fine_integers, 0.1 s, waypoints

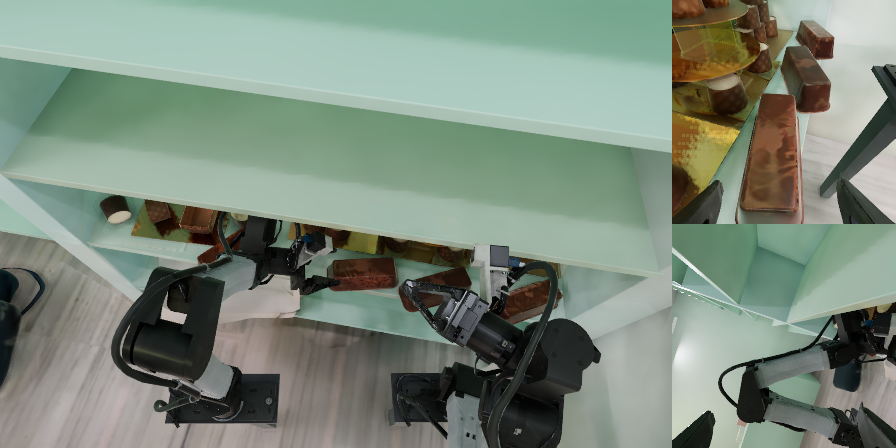R 108 -95 379, 56 83 0, 28 -19 -94, 91. L 264 12 89, 6 -93 -36, -100 -8 5, 73. Camera -84 20 917, 48 -2 -88, 0 -100 2
10770,-9492,37875,-16020,1995,-7364,9147,26438,1243,8860,15636,-13900,10136,7278

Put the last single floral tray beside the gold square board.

10870,-9567,37874,-16057,1982,-7375,9172,25817,1172,9762,15183,-14023,10398,7404
